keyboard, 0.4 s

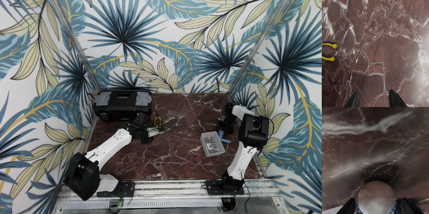R 439 870 429, -7 98 -20, 94 0 -33, 56. L -47 763 354, 42 87 25, 22 17 -96, 38. Camera 896, 1 79 61, 100 -1 0

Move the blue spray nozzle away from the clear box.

R> x24 L> x1
